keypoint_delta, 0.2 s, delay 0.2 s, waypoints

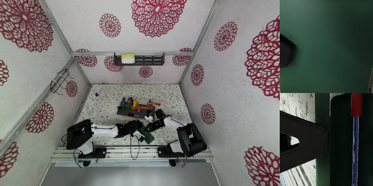R 50 825 276, -77 62 -16, 52 75 40, 11. L -8 840 303, 53 74 42, -59 67 -45, 86. Camera 887, 0 77 64, 100 0 0

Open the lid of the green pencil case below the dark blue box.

R499499499504506504500498500 L481476486503496501498502497
